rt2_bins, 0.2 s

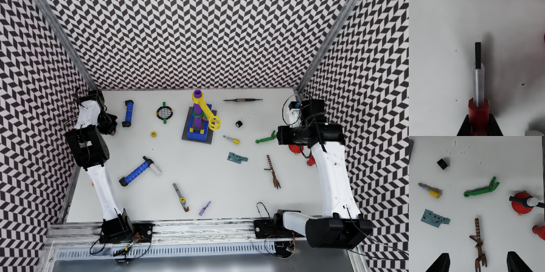R 298 -317 246, 47 0 -88, 1 -100 0, 59. L 463 440 15, 2 -1 -100, 94 -35 2, 15. Camera -92 19 943, 49 -3 -87, -3 -100 2

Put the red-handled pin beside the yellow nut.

0 128 128 128 128 128 128 95 127 126 138 129 128 127 255
